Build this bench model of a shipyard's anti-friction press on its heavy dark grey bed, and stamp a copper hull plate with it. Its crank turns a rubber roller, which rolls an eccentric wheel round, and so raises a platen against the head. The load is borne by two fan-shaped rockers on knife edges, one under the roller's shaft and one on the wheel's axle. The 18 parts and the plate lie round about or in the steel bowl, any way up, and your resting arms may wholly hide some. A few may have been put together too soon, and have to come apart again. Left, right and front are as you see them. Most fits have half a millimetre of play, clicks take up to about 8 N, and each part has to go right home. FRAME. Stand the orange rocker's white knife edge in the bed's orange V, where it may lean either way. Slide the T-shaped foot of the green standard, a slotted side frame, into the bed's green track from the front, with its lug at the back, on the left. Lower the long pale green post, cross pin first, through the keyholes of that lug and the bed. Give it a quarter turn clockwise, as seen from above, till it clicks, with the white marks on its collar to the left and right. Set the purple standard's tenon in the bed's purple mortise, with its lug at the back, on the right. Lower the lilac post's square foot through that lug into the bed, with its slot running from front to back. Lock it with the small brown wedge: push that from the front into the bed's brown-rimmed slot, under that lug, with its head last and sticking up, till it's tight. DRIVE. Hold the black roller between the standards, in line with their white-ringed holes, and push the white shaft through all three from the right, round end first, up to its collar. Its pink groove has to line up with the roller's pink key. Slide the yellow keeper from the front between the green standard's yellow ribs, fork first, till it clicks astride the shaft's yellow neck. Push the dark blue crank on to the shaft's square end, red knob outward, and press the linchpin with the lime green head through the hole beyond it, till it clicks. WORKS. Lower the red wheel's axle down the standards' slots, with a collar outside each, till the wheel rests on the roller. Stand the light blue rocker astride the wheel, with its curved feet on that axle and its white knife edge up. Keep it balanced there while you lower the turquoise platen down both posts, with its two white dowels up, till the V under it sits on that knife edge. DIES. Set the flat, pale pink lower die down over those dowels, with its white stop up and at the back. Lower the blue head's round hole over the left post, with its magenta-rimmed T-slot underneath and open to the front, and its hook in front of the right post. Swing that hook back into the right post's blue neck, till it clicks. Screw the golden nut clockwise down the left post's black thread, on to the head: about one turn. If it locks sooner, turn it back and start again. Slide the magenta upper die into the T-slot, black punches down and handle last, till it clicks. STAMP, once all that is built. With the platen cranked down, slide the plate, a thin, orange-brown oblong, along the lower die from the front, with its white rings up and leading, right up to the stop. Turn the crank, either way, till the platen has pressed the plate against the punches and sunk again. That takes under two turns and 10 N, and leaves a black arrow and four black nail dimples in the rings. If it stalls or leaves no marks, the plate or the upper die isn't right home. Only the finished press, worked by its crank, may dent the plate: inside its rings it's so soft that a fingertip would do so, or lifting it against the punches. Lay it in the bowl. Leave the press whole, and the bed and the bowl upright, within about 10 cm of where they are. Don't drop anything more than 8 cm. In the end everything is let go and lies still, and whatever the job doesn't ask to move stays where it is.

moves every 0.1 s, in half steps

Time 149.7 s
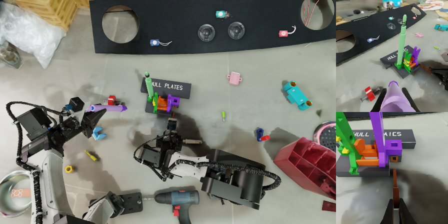C572 R504698298513550586599500485008 L445652303565535568573500431022

hold
hold
hold
R519500492478490483493 L507488477495496495490
R540500485458482467493 L512476455489494493490
R557482481432468462493 L544438439487502492490
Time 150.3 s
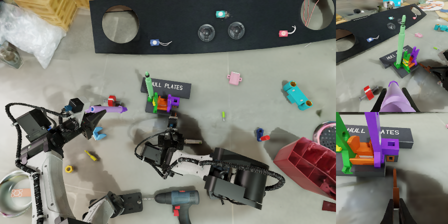C572 R508698299515555582599492487008 L446651301564535568573497432022

R564464474414458463493 L571404432489510493490
R556454473406448476493 L600384454492526497490
R544456467405438488493 L620378476498540500490
R537460464409426503493 L629404498486544502490
R527458461415418518493 L626428511473538507490
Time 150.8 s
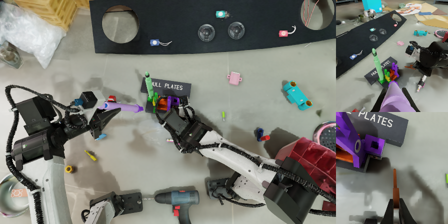C572 R521685303507585552598485513008 L466630298578536552556501417022

R518446470435410538493 L619456531456520517490
R507432477453406557493 L614470542448504530490
R504422486480406568493 L612478560451482538490
R497410496505408577493 L606482575458466543490
R494406501529414578493 L599502595473448537490
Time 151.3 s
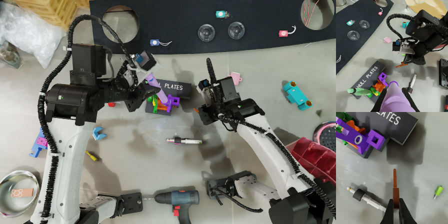C572 R535676308469591529588515545008 L496621310573558535547493412022

R493398507549418577493 L593512614486434533490
R493396511566424571493 L570546617497422522490
R494394513579430564493 L555556628513416512490
R496396518586438557493 L519578605518420504490
R500400518590444551493 L497590590520428500490
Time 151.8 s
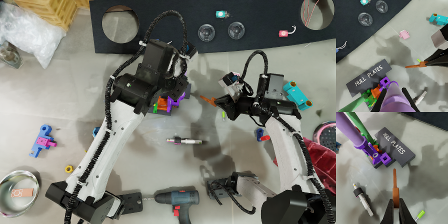C572 R545663314436565541566520572008 L512639323549573549574495433022

R500412518581452544493 L484580567518446500490
R500422518572458539493 L482546546518462498490
R492440515553466531493 L489504537523476497490
R490446515539474525493 L495492528521486496490
R483446508532480522493 L491484521519490496490
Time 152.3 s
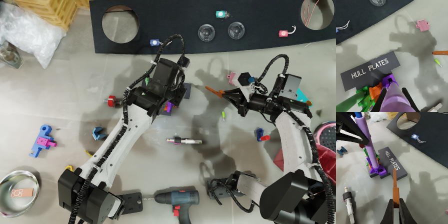C572 R550658319425547547556507583008 L510658326538575554583497445022

R481446504528482520493 L488482517516490498490
R478452497524484519493 L486480512514490500490
R478456495520484519493 L485480510512490501490
R480456496520486519493 L485480510510490501490
R480458496518486518493 L485480510510490501490
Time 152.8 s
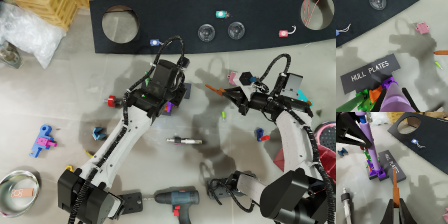C572 R550657320423543547553504584008 L510658327539574555583497445022

R482460496516488516493 L485480510510490501490
R482466496512490516493 L487480510510490501490
R486472496510492513493 L487480508508492501490
R489480495507494511493 L489480507508494501490
R493486495503496506493 L495480505506496499490
